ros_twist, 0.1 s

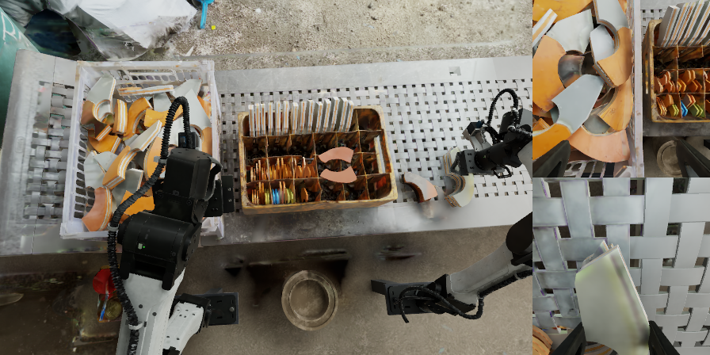R 355 -471 40, 3 1 -100, -2 -100 -1, 55. L 276 254 311, 48 1 -87, 0 -100 -1, 94. Camera 139 141 914, 24 -3 -97, -5 -100 2

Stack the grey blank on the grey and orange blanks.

right_twist: {linear: {x: 0.000, y: 0.000, z: 0.000}, angular: {x: 0.00, y: 0.00, z: 0.00}}
right_gripper: {position: 0.035}
left_twist: {linear: {x: 0.000, y: 0.000, z: 0.000}, angular: {x: 0.00, y: 0.00, z: 0.00}}
left_gripper: {position: 0.094}
